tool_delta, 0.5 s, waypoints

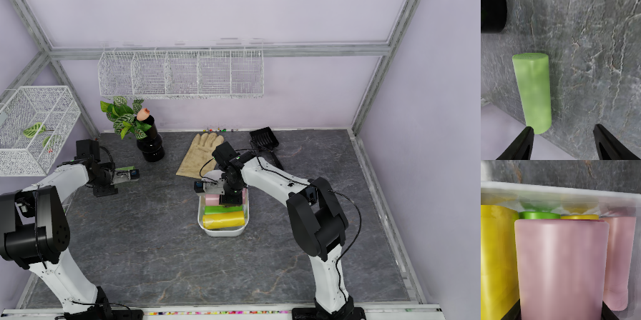R -55 783 472, -29 95 13, -3 -15 99, 42. L -458 799 553, -8 89 45, 19 46 -87, 61. Camera 871, 0 77 63, 100 1 0

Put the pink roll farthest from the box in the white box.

R490501536497502501513 L508459565504500500501
